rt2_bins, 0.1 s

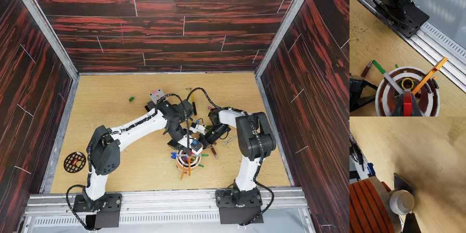R 217 -137 44, -40 65 -65, 30 -58 -76, 0. L 164 -90 161, -49 -47 -73, -69 72 0, 8. Camera -108 -8 936, 50 -3 -86, -3 -100 1

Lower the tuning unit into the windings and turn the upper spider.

0 129 130 128 129 128 128 255 129 129 127 130 127 128 255
